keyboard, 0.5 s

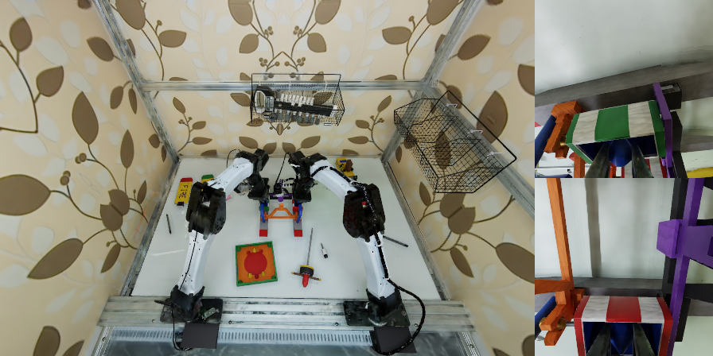R 112 793 527, -15 99 1, 2 -1 100, 16. L -29 787 531, 27 96 -7, 26 -1 96, 16. Camera 871, -2 77 64, 100 2 0

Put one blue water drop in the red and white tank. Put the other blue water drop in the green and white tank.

R> z13 L> d1 z13
